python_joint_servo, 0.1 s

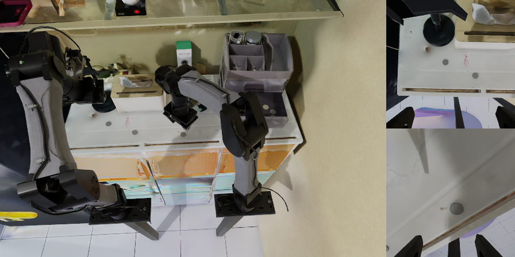R joints 37 106 92 -73 -1 77, 279 -5 68, 0 3 -100, -65 -76 -2, 61. L joints 14 77 99 -85 7 10, 273 269 250, 45 -1 -90, 3 -100 3, 92. Camera -178 -23 779, 52 -3 -85, -6 -100 0
right.servo_j([0.640, 1.857, 1.598, -1.283, -0.011, 1.351])
right.gripper.move(0.061)
left.servo_j([0.236, 1.348, 1.726, -1.488, 0.124, 0.176])
left.gripper.move(0.092)

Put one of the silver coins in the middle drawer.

right.servo_j([0.642, 1.858, 1.593, -1.298, 0.008, 1.354])
